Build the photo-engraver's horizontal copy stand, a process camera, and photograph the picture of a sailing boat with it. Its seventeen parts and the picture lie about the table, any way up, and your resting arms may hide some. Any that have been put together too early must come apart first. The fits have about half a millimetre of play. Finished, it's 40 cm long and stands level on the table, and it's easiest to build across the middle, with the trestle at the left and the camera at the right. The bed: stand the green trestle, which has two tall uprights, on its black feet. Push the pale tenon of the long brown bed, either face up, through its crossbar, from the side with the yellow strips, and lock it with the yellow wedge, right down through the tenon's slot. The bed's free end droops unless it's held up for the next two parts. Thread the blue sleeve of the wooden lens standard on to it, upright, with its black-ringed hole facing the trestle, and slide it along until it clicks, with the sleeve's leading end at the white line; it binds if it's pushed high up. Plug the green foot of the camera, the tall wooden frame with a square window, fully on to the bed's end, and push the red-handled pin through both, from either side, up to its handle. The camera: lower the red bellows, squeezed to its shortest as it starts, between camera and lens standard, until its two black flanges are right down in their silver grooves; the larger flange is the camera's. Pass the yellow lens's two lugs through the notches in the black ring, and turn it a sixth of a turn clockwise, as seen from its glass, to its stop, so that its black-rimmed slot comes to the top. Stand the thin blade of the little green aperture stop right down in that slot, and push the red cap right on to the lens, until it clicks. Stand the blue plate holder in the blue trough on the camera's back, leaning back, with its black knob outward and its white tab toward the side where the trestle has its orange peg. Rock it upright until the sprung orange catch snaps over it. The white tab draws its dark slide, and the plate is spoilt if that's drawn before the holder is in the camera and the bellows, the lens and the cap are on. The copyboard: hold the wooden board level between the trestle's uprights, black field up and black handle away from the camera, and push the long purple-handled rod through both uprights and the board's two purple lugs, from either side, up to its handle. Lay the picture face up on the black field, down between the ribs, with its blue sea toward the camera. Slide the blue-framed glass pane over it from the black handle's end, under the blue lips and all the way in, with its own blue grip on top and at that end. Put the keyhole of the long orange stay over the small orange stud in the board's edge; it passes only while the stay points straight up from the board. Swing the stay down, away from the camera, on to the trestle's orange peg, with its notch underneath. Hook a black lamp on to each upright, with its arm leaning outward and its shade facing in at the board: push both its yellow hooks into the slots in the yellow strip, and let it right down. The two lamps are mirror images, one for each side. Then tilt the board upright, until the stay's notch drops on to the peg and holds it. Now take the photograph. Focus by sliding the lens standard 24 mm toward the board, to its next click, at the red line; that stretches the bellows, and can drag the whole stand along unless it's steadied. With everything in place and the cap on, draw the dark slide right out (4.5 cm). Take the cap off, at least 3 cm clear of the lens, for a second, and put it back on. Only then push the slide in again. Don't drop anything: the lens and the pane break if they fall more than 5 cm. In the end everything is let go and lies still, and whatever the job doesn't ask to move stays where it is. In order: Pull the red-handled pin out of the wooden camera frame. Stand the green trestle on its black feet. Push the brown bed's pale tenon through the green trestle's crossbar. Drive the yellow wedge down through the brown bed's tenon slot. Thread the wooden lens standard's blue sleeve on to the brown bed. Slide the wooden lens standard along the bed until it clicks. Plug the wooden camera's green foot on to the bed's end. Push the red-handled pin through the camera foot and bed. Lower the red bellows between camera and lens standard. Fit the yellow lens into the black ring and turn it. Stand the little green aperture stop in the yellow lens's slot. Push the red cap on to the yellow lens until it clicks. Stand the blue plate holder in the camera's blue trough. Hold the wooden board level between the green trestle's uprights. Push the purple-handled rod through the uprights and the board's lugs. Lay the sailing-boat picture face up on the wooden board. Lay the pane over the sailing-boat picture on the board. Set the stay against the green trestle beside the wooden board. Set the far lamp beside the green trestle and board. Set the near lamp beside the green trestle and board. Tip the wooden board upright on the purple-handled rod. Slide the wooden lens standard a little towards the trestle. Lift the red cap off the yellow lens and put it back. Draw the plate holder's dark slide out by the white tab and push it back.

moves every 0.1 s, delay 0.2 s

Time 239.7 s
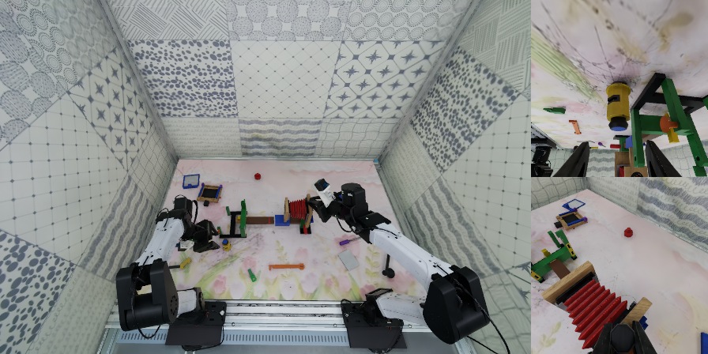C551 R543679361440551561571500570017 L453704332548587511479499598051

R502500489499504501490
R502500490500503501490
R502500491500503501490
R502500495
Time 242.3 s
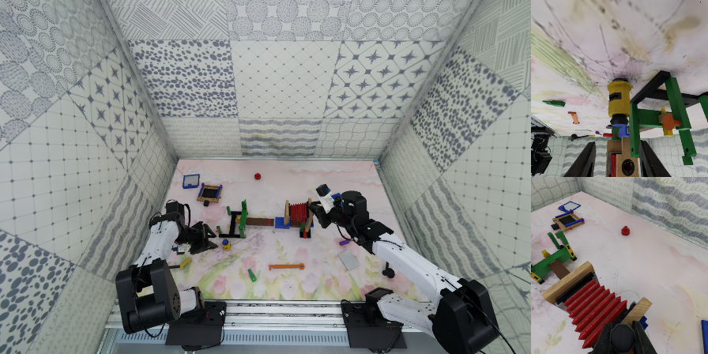C551 R544679358443550565575500566017 L451704331556581515474500596040

R500502501 L501498503502500497500
R500502500 L501497503502500497500
R499502500 L501497503502500498500
R499502500 L501498502
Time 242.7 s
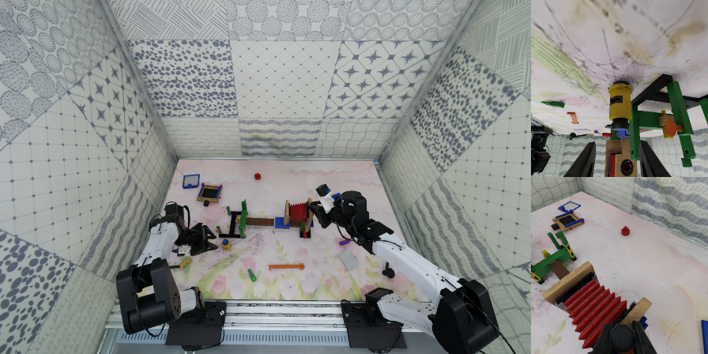C551 R544679358443550565575500566017 L451705331557581516473500596040

R499502500 L501498502
R500502500 L500499502
R500502500
R500502500
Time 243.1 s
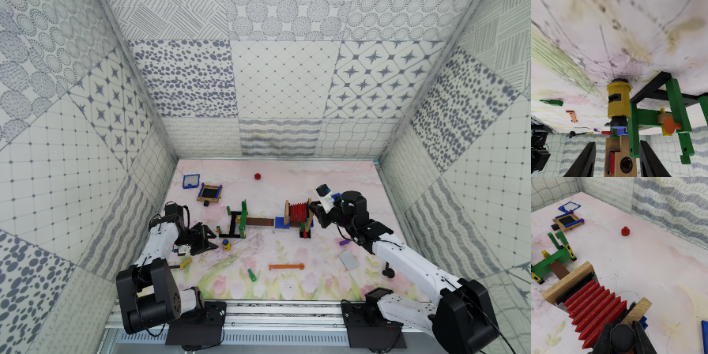C551 R544679358442549565575500566017 L451704331558580517473499596040

R500502500
R500502500
R500502500 L505509507501499500500
R499502499 L509516514503498500500
R499502499 L510516513502498500500
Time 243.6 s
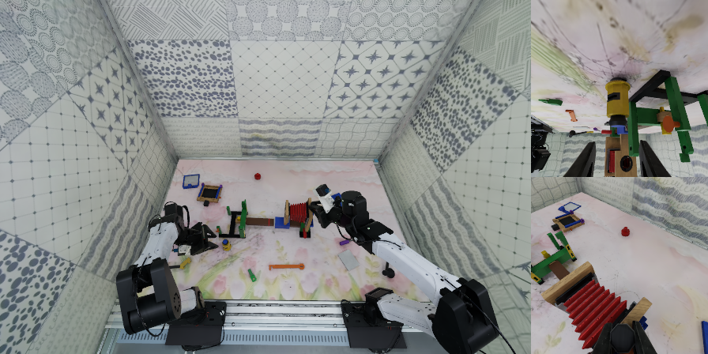C551 R544679358442549565575500566017 L451704332558580518473498596040

R500502499 L512517512
R501502500 L511516510
R501502500 L512517507
R500502499 L508513505
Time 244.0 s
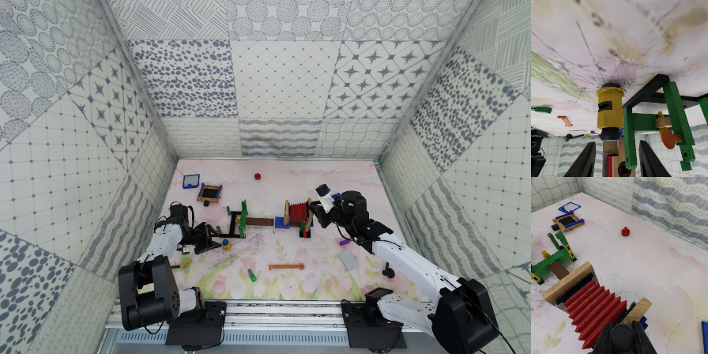C551 R544679358442549565575500566017 L455709334558579520473495596040

R499502499 L506510504
R500502499 L506509502498499500500
R500502499 L507511499497500500500
R500502499 L507511497496500500500
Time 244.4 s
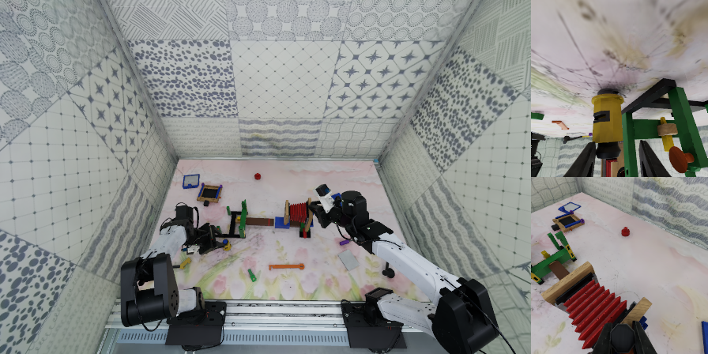C551 R544679358442549565575500566017 L457712335558579521472495596040

R500502499 L506513496496500501500
R501502500 L506515495496500502500
R500502499 L504514496496500502500
L501510498497499502500
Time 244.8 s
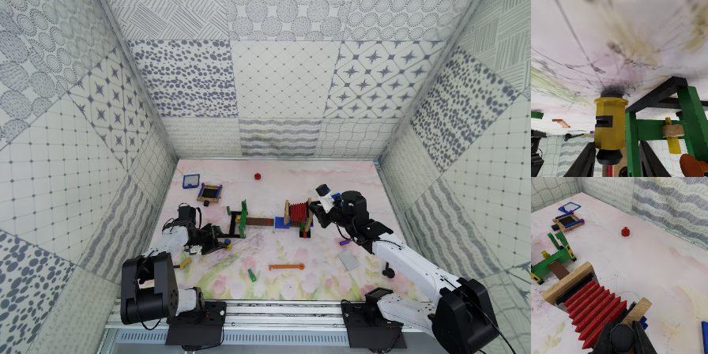C551 R544679358442549565575500566017 L459713335560578519473497596040

L500506500498499502500
R501502500 L500506499498499502500
R501502500 L500506498497499502500
L500506498497499502500
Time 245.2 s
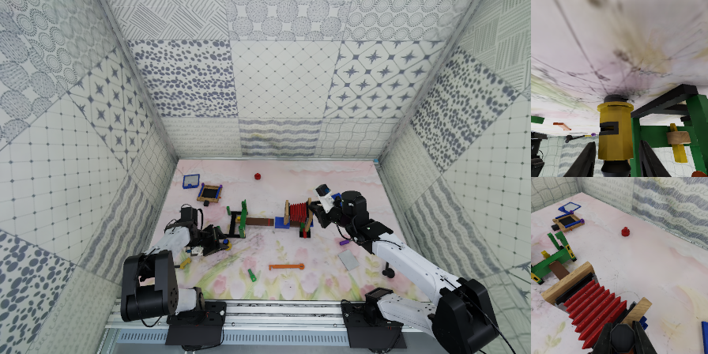C551 R544679358442549565575500566017 L460715335560578519473497596040

R500502499 L500505498498500502500
R500502499 L499503499
R500502499
R499502499
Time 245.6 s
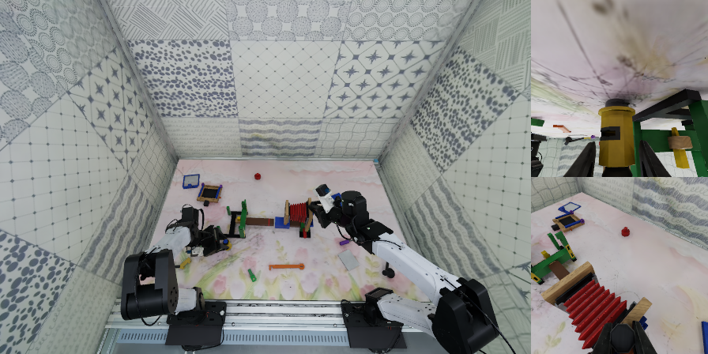C551 R544679358442549565575500566017 L460716334559579518473498596040

R500502499
R500502499 L500499500500500500461
L501499500500500500461
R500502499 L501499500500500500474
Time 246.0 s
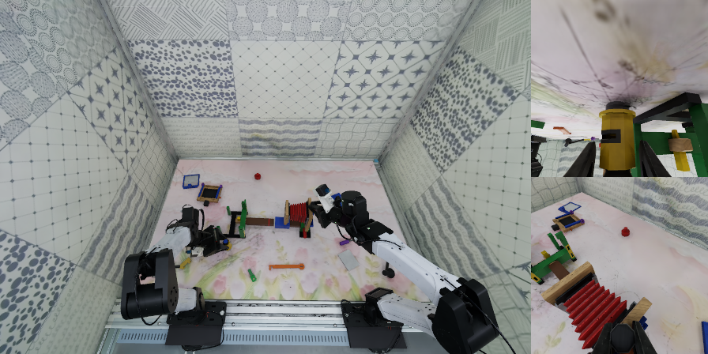C551 R544679358442549565575500566017 L460716334558580517473499596027

R500502499 L501499500500500499474
R500502499 L500499500500500500474
R500502499
R499502499
R500502499
R500502499
R500502499
R500502499
R500502499
R500502499
R499502499 L501491494498501499490
R500502499 L503482487495502499490
R500502499 L505461484501510498490
R500502499 L506444484508517497490
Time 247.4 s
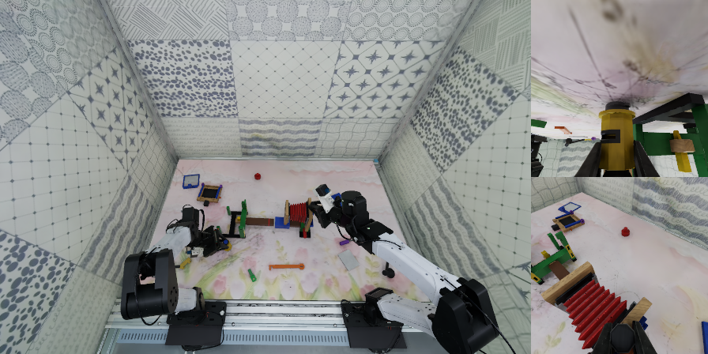C551 R544679358442549565575500566017 L460715332558580515473502596027

R500502499 L509433484520526496490
L512431480527533495490
R500502499 L513445488532537496490
R500502499 L513457499535538498490
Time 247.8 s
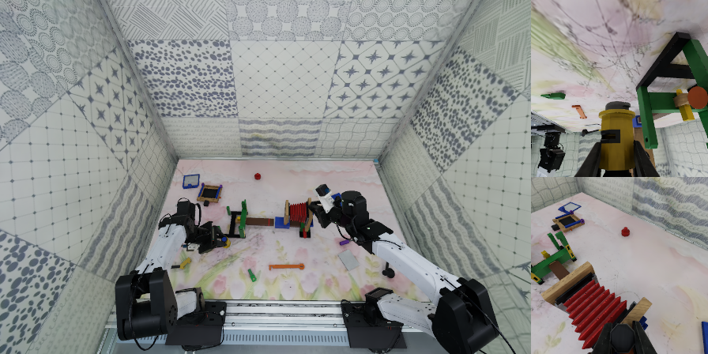C551 R544679358442549565575500566017 L461697330562577516493486599027

R500502499 L514473512537539500490
R500502499 L516481521539539501490
R500502499 L519487528540539501490
R500502499 L520490532541539500490
